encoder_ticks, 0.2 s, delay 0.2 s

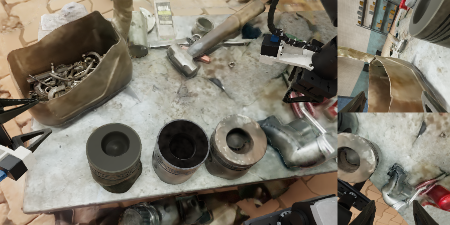R joints -1 84 91 -90 -2 -52, 259 -313 245, 13 3 -99, 77 -63 8, 53. L joints 7 94 32 37 74 93, 333 196 156, 37 -92 -12, -38 -3 -93, 79. Camera 62 63 634, 43 -24 -87, -26 -96 14
2035,3006,3085,1028,2025,1457,53,2132,3118,2411,2466,2889,3109,79

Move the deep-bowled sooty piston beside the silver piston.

2031,3002,3103,1018,2018,1467,54,2132,3118,2411,2466,2889,3109,80
